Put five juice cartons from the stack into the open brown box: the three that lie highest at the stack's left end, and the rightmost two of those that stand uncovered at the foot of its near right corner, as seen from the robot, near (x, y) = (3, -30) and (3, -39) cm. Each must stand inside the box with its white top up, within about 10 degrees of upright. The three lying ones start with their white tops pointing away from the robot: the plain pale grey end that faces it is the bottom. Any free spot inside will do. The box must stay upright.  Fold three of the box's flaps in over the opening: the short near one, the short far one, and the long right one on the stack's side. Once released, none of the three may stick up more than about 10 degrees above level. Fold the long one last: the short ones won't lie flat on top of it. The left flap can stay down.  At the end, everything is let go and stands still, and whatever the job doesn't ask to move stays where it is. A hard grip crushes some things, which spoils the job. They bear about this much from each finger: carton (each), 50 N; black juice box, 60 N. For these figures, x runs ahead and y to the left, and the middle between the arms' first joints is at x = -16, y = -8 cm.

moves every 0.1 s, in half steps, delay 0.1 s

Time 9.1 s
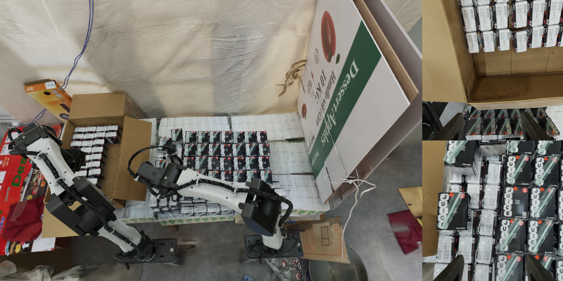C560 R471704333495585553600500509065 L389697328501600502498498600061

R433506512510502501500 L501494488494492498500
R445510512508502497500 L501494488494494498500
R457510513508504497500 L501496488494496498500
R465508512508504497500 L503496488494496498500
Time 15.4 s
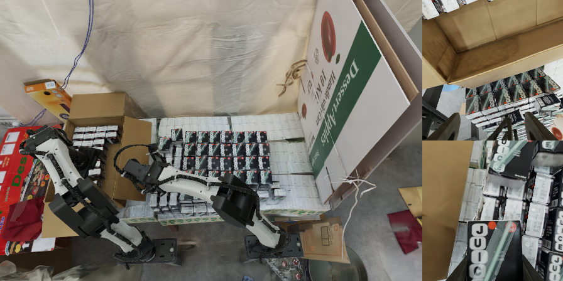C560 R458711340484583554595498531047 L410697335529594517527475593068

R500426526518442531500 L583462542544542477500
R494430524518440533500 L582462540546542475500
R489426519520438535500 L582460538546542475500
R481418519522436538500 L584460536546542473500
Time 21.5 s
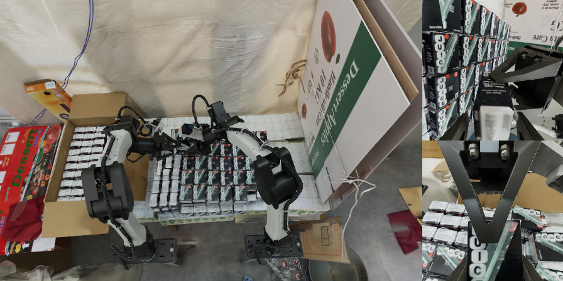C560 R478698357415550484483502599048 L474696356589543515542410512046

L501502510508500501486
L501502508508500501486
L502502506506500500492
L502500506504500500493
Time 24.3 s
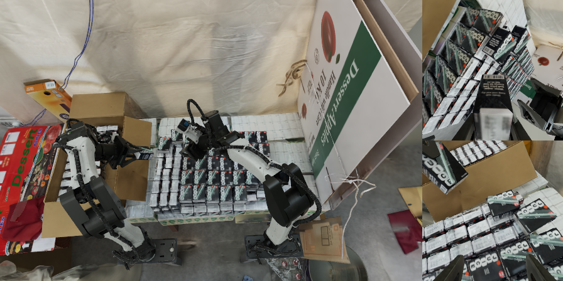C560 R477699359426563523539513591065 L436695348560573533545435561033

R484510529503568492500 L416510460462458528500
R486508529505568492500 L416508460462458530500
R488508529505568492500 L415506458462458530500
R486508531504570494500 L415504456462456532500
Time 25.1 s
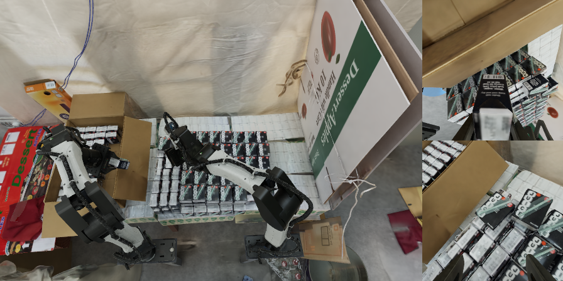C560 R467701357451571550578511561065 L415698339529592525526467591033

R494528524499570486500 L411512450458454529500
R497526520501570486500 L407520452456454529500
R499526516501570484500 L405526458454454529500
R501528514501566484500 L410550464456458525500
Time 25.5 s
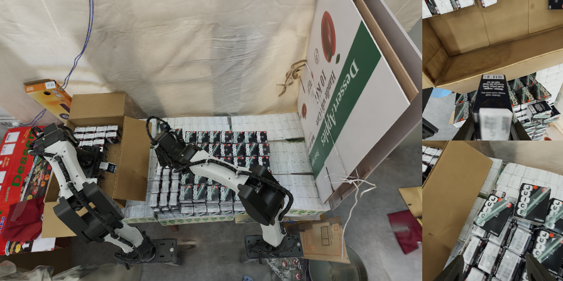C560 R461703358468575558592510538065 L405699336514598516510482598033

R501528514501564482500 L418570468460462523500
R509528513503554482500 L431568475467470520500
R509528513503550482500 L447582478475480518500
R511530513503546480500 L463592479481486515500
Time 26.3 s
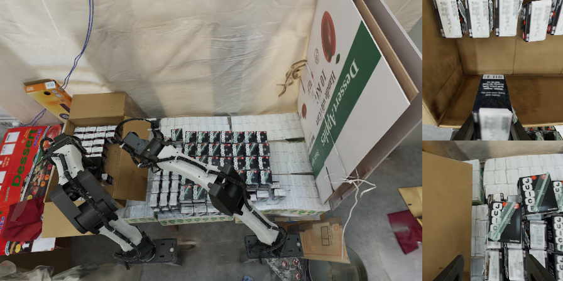C560 R453706360494580559600506502065 L399721332507600504495496600033

R514542537509516483500 L475590482489496511500
R514536533511514485500 L475588482487496511500
R520530525511512485500 L471574490489496511500
R525522522511512487500 L468564492491498513500
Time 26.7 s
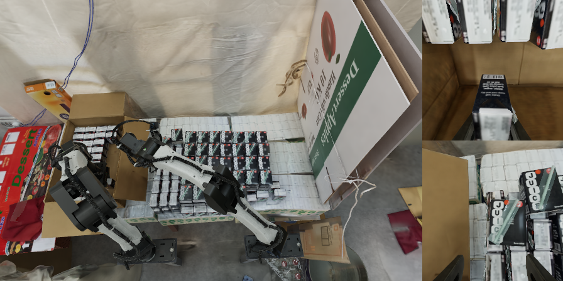C560 R452708360496581558600505501065 L400731331507600503494497600033

R524518524513512487500 L471552490491498511500
R522518524513512487500 L477546484489498511500
R522518524513512487500 L479542483487498509500
R521518521511510489500 L481542479487498509500
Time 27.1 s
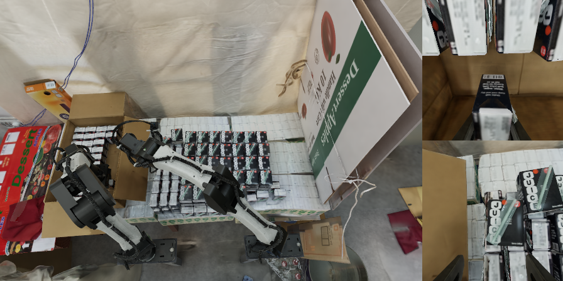C560 R453710361499580560600502499065 L399736332505600505494495600033

R517514519509508491500 L484542477485498509500
R513504515508506495500 L484540477485498509500
R509498511506504496500 L481538479485498509500
R504500504 L482540477485496507500
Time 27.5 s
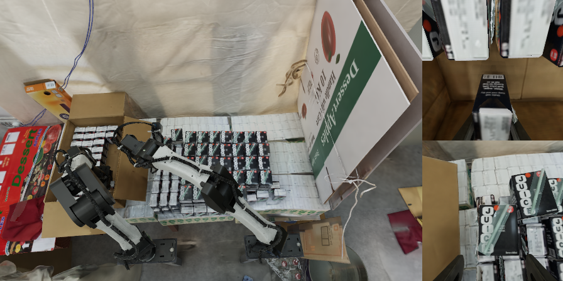C560 R454710363503578563600499496065 L399739332505600505494495600033

L484534477485496507500
R500504498 L484528477485496507500
R500504498 L484524477485498507500
R500504496 L484522477485498507500
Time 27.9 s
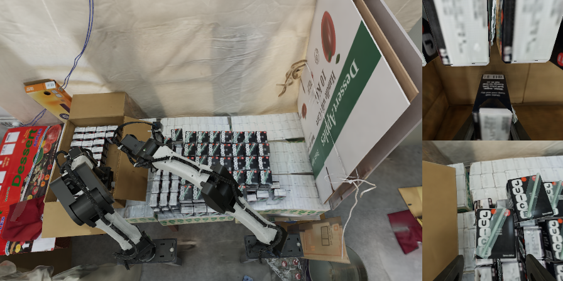C560 R455710364503577564600499496065 L399741332505600505494495600033

R500504496 L486522477485498507500
R500504496 L487518479487498507500
R500504496 L489510483490498505500
R500504498 L491504489494498504500
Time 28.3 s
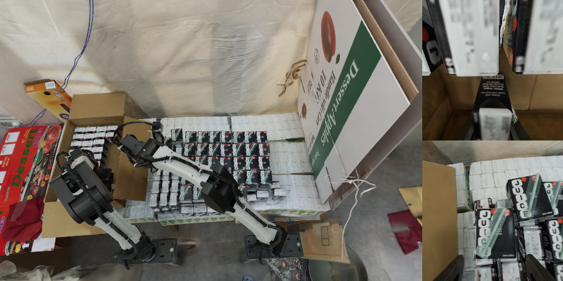C560 R455710364504577563600499496065 L398743330503600501494500600033

L492502493
L494502494
L494502496
L494502496
L494502494
R497510508 L494500496498498502514
R497516516 L494500496498498502510
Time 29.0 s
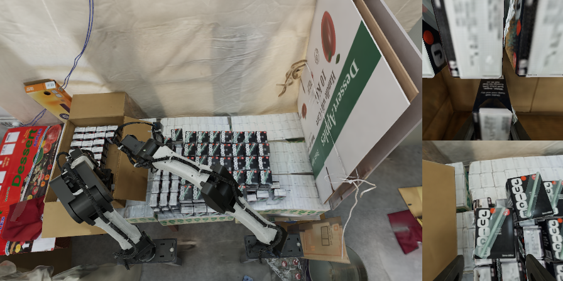C560 R455711364504577563600498496064 L397744329502600499493501600041

R497520520 L496500498500500502505
R497522522 L504494506
R493516522 L505494510
R489510519502498506500 L505494508
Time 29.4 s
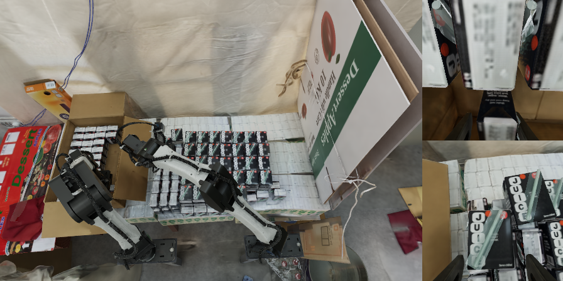C560 R456714366506578563600497494064 L397744328501600497492503600043

R489512517500496506500 L505494508
R491518513 L505494508
R493520512 L505494508
R493516512 L504494506
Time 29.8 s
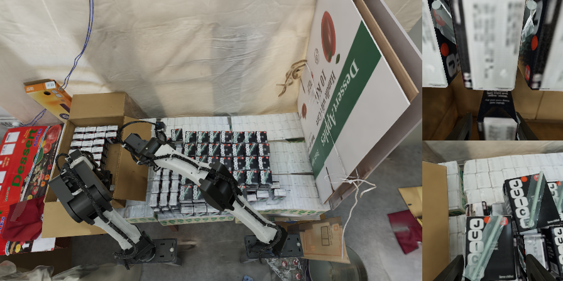C560 R457717367506578562600497494064 L397744328501600497492503600043

R487504511502496504500 L504494506
R485498509504496506500 L502494504
R485496509504496506500 L502494504
R487496507502496504500 L500496502
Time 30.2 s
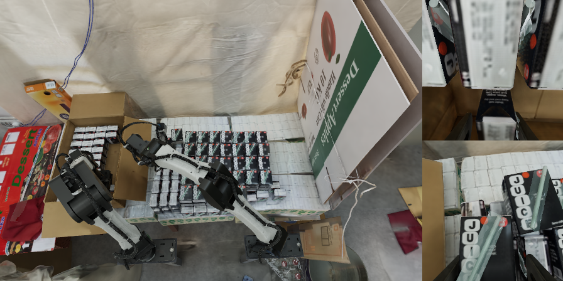C560 R457718367506578562600497494064 L397744328501600498492502600043

R487492507 L502498502
R487492507
R487490507502498506500
R489490507502498506500
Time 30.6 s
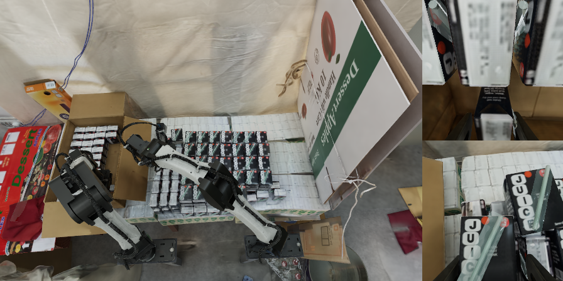C560 R456719367505578562600497495064 L397743328501600499493501600043

R492490505
R494492506
R496492504
R496494502
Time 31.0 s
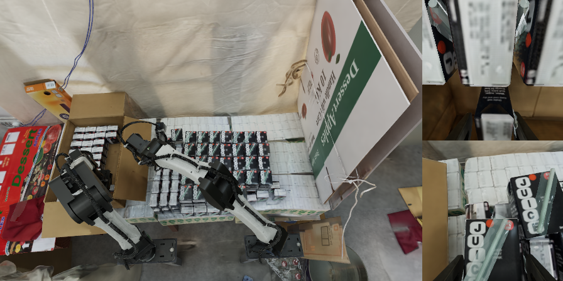C560 R455718368503578563600499496064 L397743328501600499493501600043

hold
hold
hold
R502500498500502500493 L509474489
R502500498500502500493 L518446477
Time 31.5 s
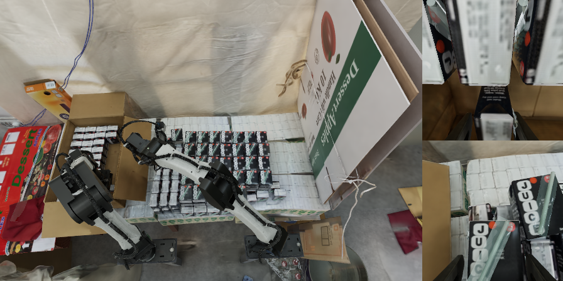C560 R455717368503578563600499496061 L397743328501600499493501600043

R502500498500502500486 L518444477
R502500498500500500486 L520434477494500496500
R502500498500500500487 L522434477491498491500
R502500498500500500493 L519424481491498491500
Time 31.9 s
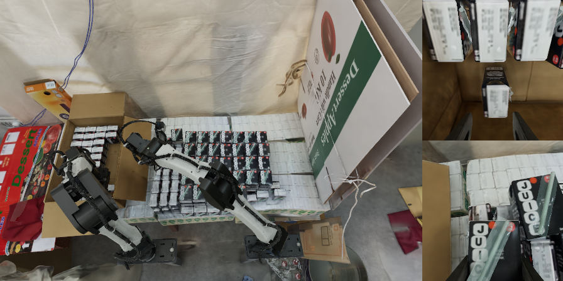C560 R455717368503578563600499496047 L399733327499600501493499600043

R504502498500502498494 L514406497496502494500
R506504496500502498495 L516400505499504492500
R508504495500500498505 L518406507499506490500
R507476484 L533420518503516482526
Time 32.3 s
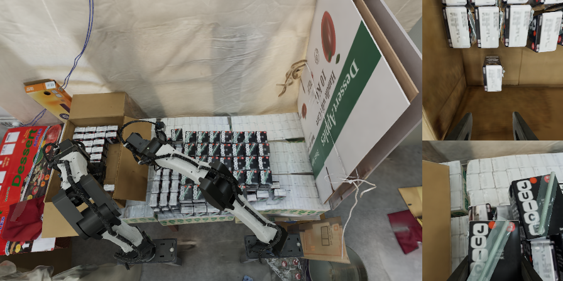C560 R455717368503578563600499496046 L398719329499600504495496600043

R506446472 L548430527510526477526
R490422475502490500500 L558444528516532473513
R471396482506478506500 L562456526518536471500
R469408486508478507500 L549470513513526479500
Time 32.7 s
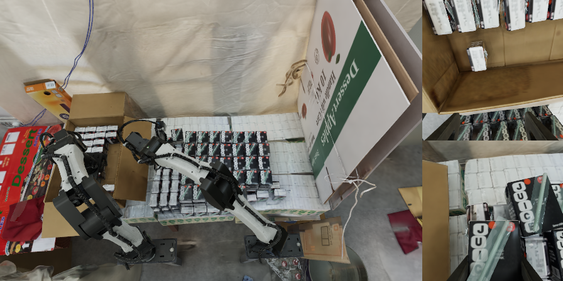C560 R454712368501578563600500499046 L405711335510599512509487599068

R481424481508466507500 L549470515517528479500
R493426480509456511500 L553466520522530477500
R503424478513446517500 L561464520526536476500
R497410488518442527500 L567464523528538474500
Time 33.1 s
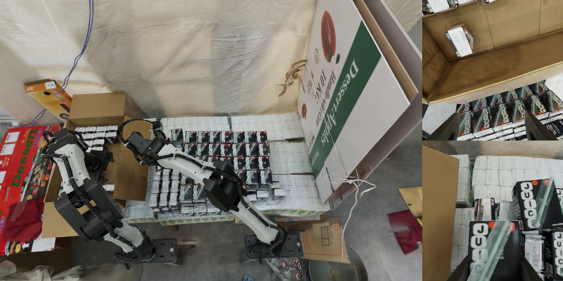C560 R457712362492580559598497518046 L412707338521596520522476594068

R492410497522442534500 L571464521528540472500
R492418505524442534500 L573464521528540472500
R492428503524440532500 L573466519528540470500
R488430499524438532500 L573466519528540470500
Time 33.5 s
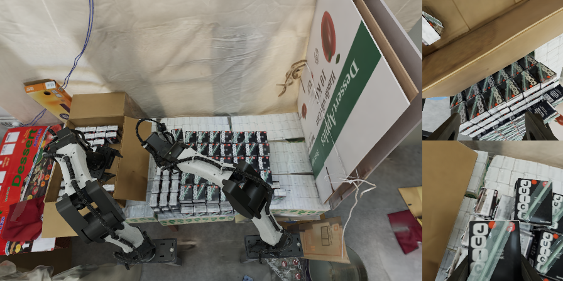C560 R463710361471577557591503542046 L420704341536589527536460584068

R486426495524436534500 L573464519528540470500
R486420493524434534500 L573464519528540470500
R489418491526434536500 L573464519528540470500
R489418489526434536500 L571464521530540470500
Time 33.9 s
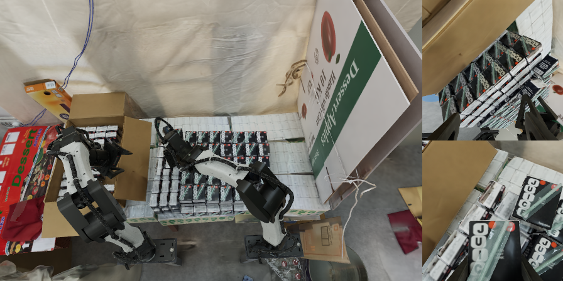C560 R467710360454574549579508561046 L429700344549582530546447571068

R489422485526432534500 L569464523528538468500
R489422481526432534500 L567464523528538468500
R493424480526430534500 L565466524526538466500
R498424476526430534500 L565468524526538466500
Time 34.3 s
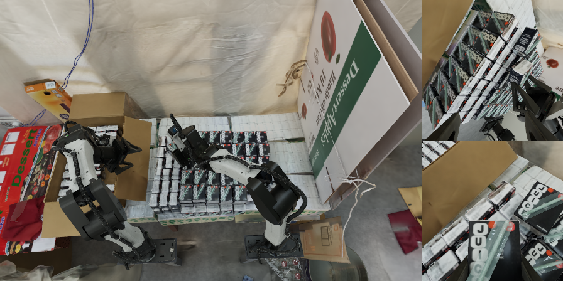C560 R471709359435568535557513581046 L439696347564571530553431549068

R500424474528430534500 L565470524526538464500
R500426472528430534500 L565468522526538464500
R502428470526428534500 L564468526526538464500
R504430472526428534500 L564470526524538466500
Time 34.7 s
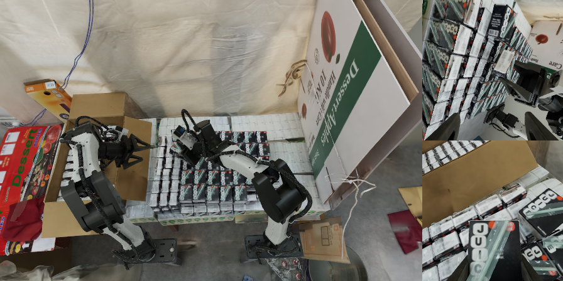C560 R474707359423561521536513592046 L447693350576560525553421530068

R506436474524432530500 L564478528522532467500
R502444476520438527500 L563484524518526469500
R495452478516444523500 L555490522512520473500
R494464476511456519500 L539490521508512476500
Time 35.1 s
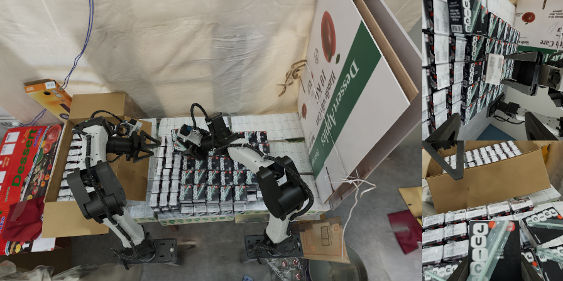C560 R477703359415552506511507599046 L457692353585550517549414511068

R496470476507460516500 L529496518501504480500
R497468480505464516500 L523500514497500484500
R497468486505468516500 L523504514495498486500
R499468486503472516500 L521508511495496486500
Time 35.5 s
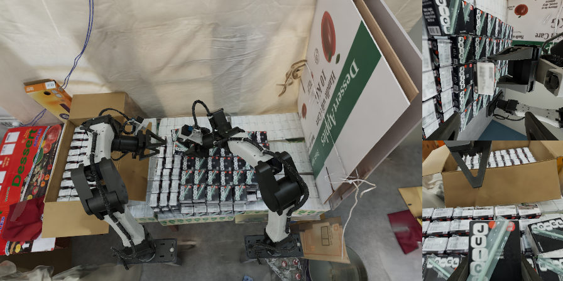C560 R478702359414550496498505600046 L461692354587547515547412506068

R497470482503472514500 L519510511493496487500
R497470484501474514500 L519508511495494488500
R499470484501474516500 L519504511497494490500
R499472484499478514500 L515502509495494490500
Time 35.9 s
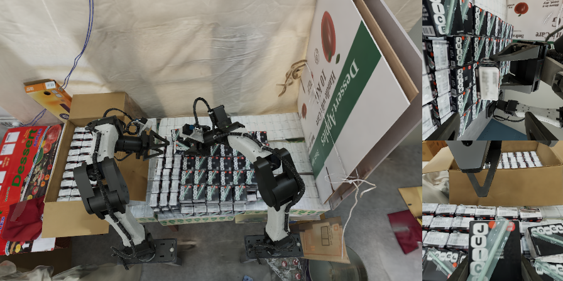C560 R479702359414550490490503599046 L464695354587546514546411508068

R497474482499482514500 L509492511499494490500
R495472482499486514500 L505486510499494490500
R493472482497488514500 L506486506499496490500
R493470484497490514500 L506486504499496490500
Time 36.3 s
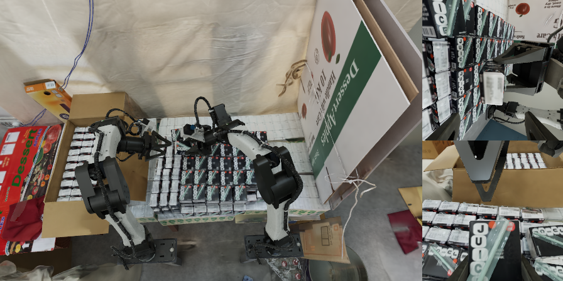C560 R479702359414549488487502599046 L464696355587547514546411508068

R493472484497490514500 L506484504499496490500
R495474488497492512500 L504488504499496492500
R495476490499494510500 L502490502498498494500
R496482496500496506500 L502494502
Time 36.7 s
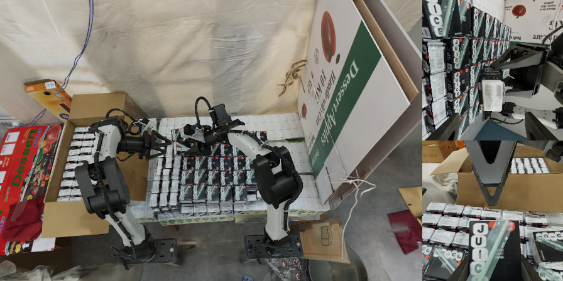C560 R478700357412545484483503599046 L465694356589543516542410509068

R498488498
R500490500
hold
hold
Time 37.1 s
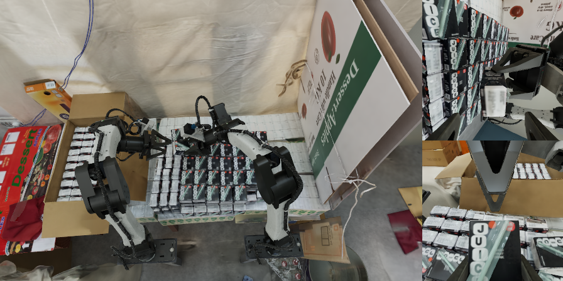C560 R478699357412544483482503598046 L465694356589542516542409509068

hold
hold
L507506509
L517512519
L533518522
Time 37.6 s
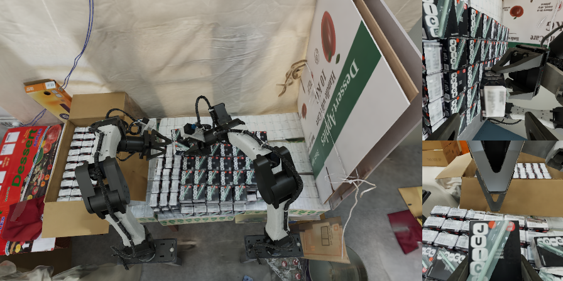C560 R478699357412544483482503598046 L466694356589542515541410510068

L542526527
L539528515504498500493
L532526500502496500493
L516512499506496500486
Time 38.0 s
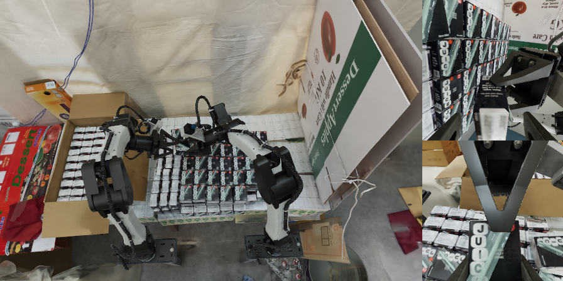C560 R478699357412544483482503598046 L473698356589543512541410513059

L506502506510496501486
L499500510510498501486
L500504506508498501486
L500504504506498500486
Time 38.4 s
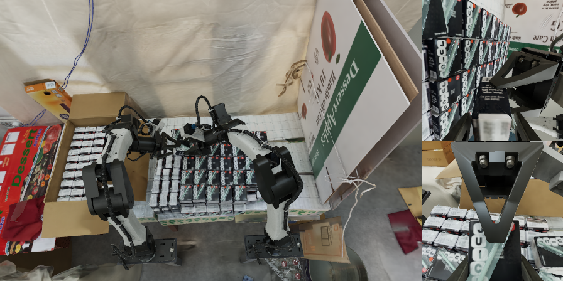C560 R478699357412544483483503598046 L474697357589543514542410512040

L500504502506500500487
L500502502506500500492
L500502502504500502494
L500502502504500502495
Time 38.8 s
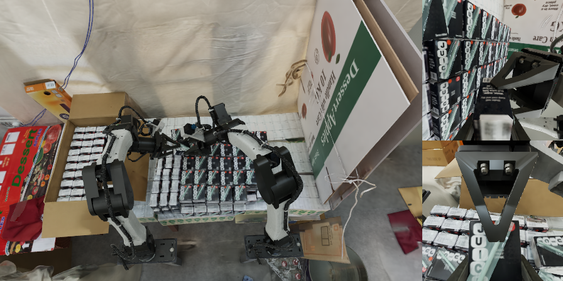C560 R478699357412544483482502598046 L474698357589542515541409511032

L498500502502500502495
R500498500500500500522 L500502500502500502505
R500500500500500500522 L500502500
R500500500498500500514
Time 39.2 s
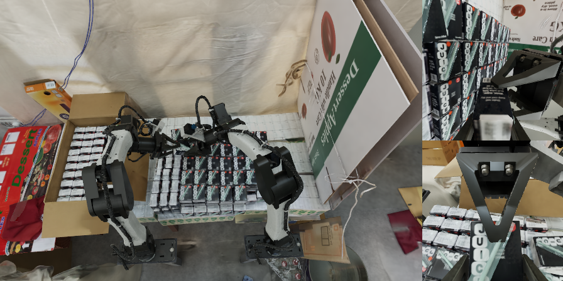C560 R478698357412544484482501598067 L474698357589543516542410509032

hold
R500506500
R500506500
R516500507496508498500 L473492486494494504500
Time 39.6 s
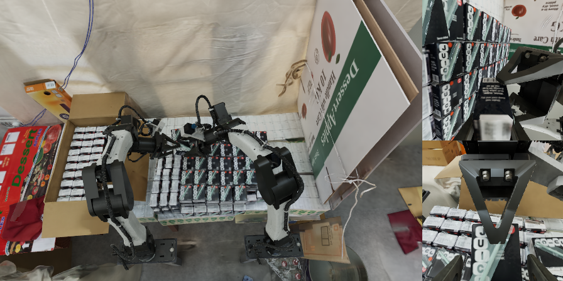C560 R478698357412544484482501598067 L474698357589543516542410509032

R531494514494516496500 L448486472487486507500
R535492514494518494500 L444484468487486507500
R531494514493524491500 L428482471483480511500
R523506512491526487500 L426484475477480512500
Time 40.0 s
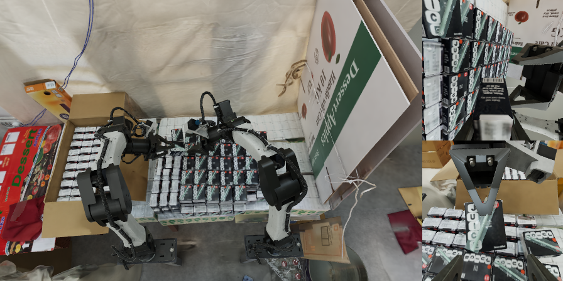C560 R483693360411544491491502600067 L465696354585548522545412517032

R517518511489528487500 L423486479475478512500
R511522519489534485496 L415484486475474516500
R507522522491540485500 L413488488471470518500
R503520520495534488500 L437492490475478514500
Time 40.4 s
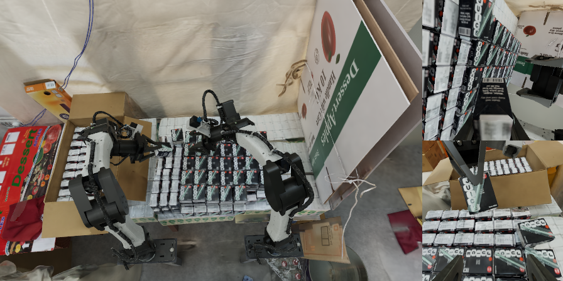C560 R485694362413550501506509599064 L452694354577557528549419532032

R497520520495536488500 L439496486471474514500
R491522519495538488500 L435502482467470516500
R485528515495544486500 L423504481465462518500
R481526515495546486500 L417504480464458522500
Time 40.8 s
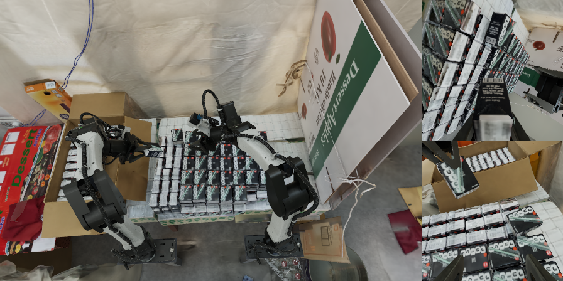C560 R485695364417554512521512597064 L444695353569565530550426546032

R481524519495550486500 L421506479462458522500
R482524523497552486500 L421508479462458524500
R486526523497552486500 L421508477462456524500
R488526523497554486500 L420510475462456524500
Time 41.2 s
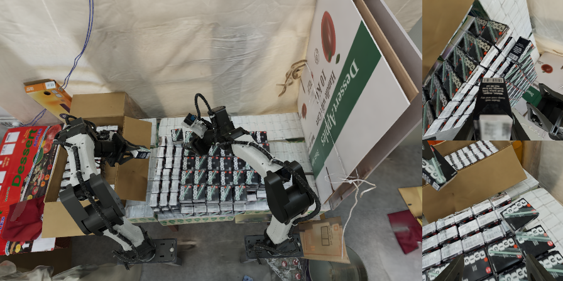C560 R481698365427563526544514589064 L432697350553578532545442568032

R488524523497554486500 L418508474462456524500
R488522523499554486500 L416508474462456526500
R488520523499554486500 L416510472462454526500
R488520527499556486500 L416516470460454523500
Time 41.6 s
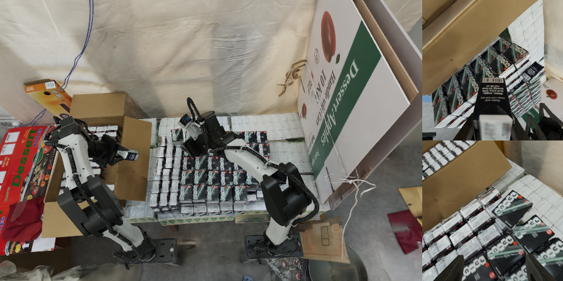C560 R479701365439569539563514576064 L421697348537588529536457583032

R488520529499556486500 L416520468458454523500
R486526529497556484500 L414520470458454523500
R490542525493556482500 L412528470456452523500
R493550522491556479500 L412534468454452521500
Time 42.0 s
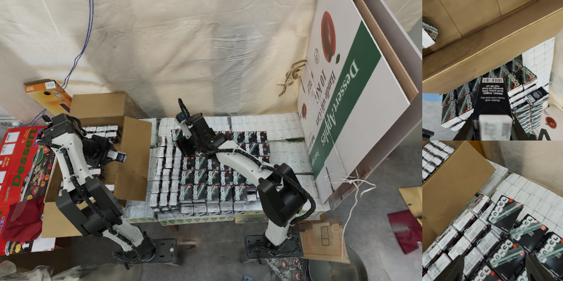C560 R476699367449571548577512563064 L412696346522594525524470592032

R495548518491556479500 L410538470452452521500
R495544516491556479500 L408536472454452523500
R495542516493554480500 L413558478456456521500
R495542514493552478500 L423578483461460519500
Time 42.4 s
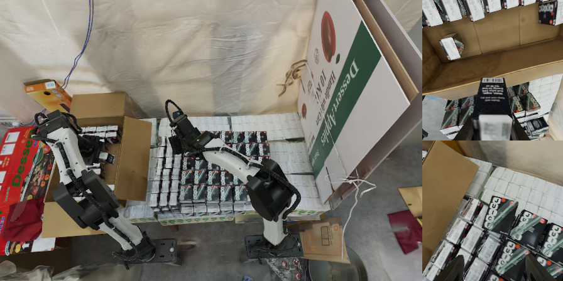C560 R472701370467577554591510541064 L401701345509599511505488599032

R501544512493544480500 L435578486467468516500
R501544512495540480500 L451586491475478514500
R501546512495538478500 L464596494483486511500
R493546514495536478500 L476612492485490509500
